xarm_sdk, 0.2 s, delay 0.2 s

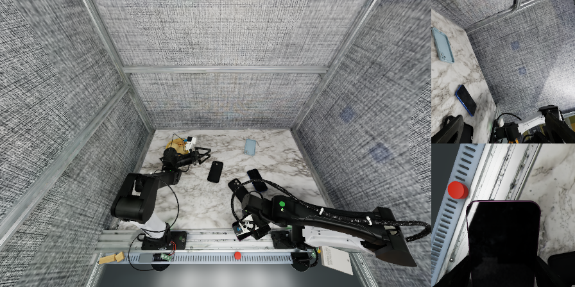R 47 -83 92, -9 29 -95, 93 38 2, 71. L 350 99 221, 29 -96 5, -33 -5 94, 93. Camera -60 64 795, 64 0 -77, -1 -100 0
right.set_servo_cartesian([46.8, -82.8, 91.5, 178.6, -17.5, 112.5])
right.set_gripper_position(641)
left.set_servo_cartesian([350.3, 99.3, 220.5, 87.1, -19.1, 17.7])
left.set_gripper_position(838)

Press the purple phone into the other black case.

right.set_servo_cartesian([136.3, -95.9, 117.3, 180.0, -16.7, 73.6])
right.set_gripper_position(464)
left.set_servo_cartesian([350.6, 99.4, 220.6, 87.1, -19.1, 17.9])
left.set_gripper_position(850)
